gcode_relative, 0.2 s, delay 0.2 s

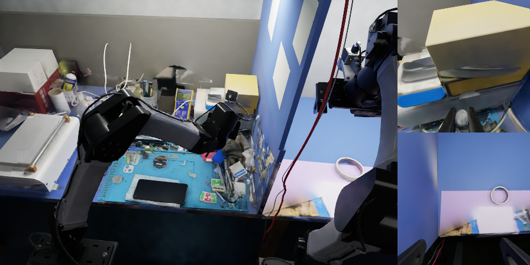R 276 -333 316, 49 1 -87, -1 -100 -1, 92. L 443 -82 130, 93 -15 -33, -20 -97 -12, 16. Camera -245 -62 709, 72 8 -69, 11 -99 0

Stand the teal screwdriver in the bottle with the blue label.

T2 G91 G1 X0.3 Y0.1 Z2.9 A-0.2 B-0.1 C0.2 S11.4
